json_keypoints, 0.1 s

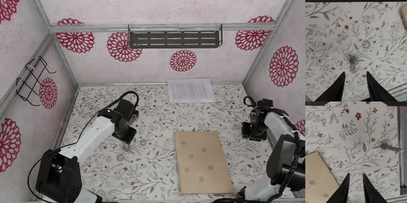R 304 -410 79, 14 -5 -99, -32 -95 0, 30. L 289 178 122, 22 -10 -97, -48 -88 -2, 49. Camera -123 56 882, 64 0 -77, -1 -100 -1
{"right": {"points": [287.2, -404.4, 197.2, 312.5, -386.0, 78.7, 296.2, -433.6, 78.5]}, "left": {"points": [263.0, 190.2, 238.6, 272.9, 147.9, 121.5, 305.8, 208.1, 122.7]}}

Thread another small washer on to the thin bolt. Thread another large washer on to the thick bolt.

{"right": {"points": [278.0, -329.7, 196.0, 304.9, -303.8, 79.2, 300.7, -354.5, 78.0]}, "left": {"points": [311.5, 135.9, 225.5, 306.0, 90.8, 109.3, 356.9, 137.3, 109.2]}}
